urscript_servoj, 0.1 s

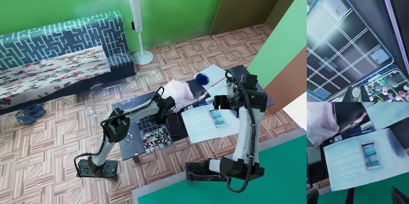R joints -12 78 99 -84 -6 -11, 277 -349 310, 47 1 -88, 2 -100 0, 92. L joints -51 130 109 -71 -1 -31, 275 -21 52, -1 3 -100, -33 -94 -3, 9. Camera -142 -20 993, 52 2 -85, 3 -100 -1
servoj([-0.2113, 1.3578, 1.7305, -1.4741, -0.1055, -0.1992]) # right
rq_move(0) # right
servoj([-0.8825, 2.2674, 1.9041, -1.2469, -0.0097, -0.5410]) # left
rq_move(231) # left

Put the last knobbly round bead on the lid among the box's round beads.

servoj([-0.9750, 2.2813, 2.0043, -1.2798, -0.0001, -0.6929]) # left
rq_move(250) # left
